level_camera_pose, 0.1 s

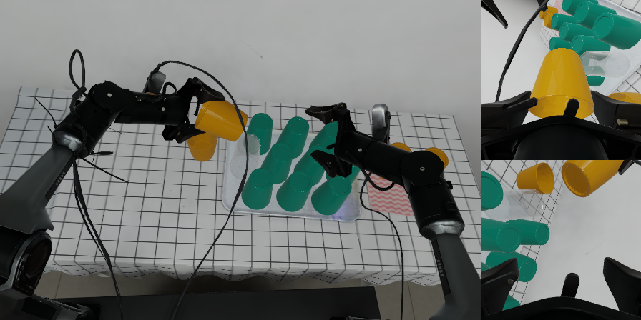R 201 566 355, -55 53 64, -28 -84 46, 99. L -24 574 401, 78 53 34, -42 84 -34, 83. Camera 838, 7 89 45, 100 -8 0
R550642339445553564472416546099 L494643350578553534458584466083

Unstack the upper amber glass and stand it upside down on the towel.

R543639338438545565483412544100 L496642348584544532470586459042
